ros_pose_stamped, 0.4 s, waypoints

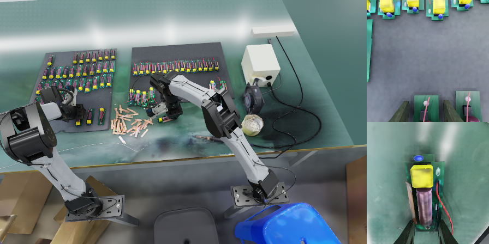R 379 -2 13, 0 0 -100, 97 23 0, 29. L 432 434 19, 54 0 -84, -1 -100 0, 43. Camera -134 -18 870, 48 -3 -87, -8 -100 -1
right_pose: {position: {x: 0.3791, y: -0.0018, z: 0.0130}, orientation: {x: 0.622, y: 0.783, z: 0.000, w: 0.002}}
right_gripper: {position: 0.0295}
left_pose: {position: {x: 0.4324, y: 0.4335, z: 0.0189}, orientation: {x: 0.959, y: -0.002, z: 0.284, w: 0.001}}
left_gripper: {position: 0.0426}

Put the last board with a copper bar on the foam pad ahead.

right_pose: {position: {x: 0.3776, y: -0.0038, z: 0.0177}, orientation: {x: 0.626, y: 0.780, z: -0.008, w: 0.002}}
right_gripper: {position: 0.0180}
left_pose: {position: {x: 0.4316, y: 0.4329, z: 0.0288}, orientation: {x: 0.958, y: -0.002, z: 0.285, w: 0.000}}
left_gripper: {position: 0.0432}
